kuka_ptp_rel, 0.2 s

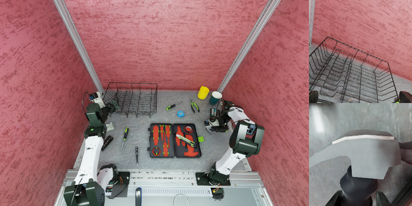R joints -18 104 75 -61 0 -107, 313 -405 65, -1 -1 -100, 100 -1 -1, 43. L joints 10 58 49 -2 12 -24, 368 330 312, 98 -4 -21, 5 -90 43, 99. Camera -113 58 898, 62 0 -78, 1 -100 1

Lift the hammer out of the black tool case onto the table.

R: PTP_REL {A1 0.60, A2 2.52, A3 -1.99, A4 3.62, A5 1.16, A6 0.62}
R: GRIP(0.0)
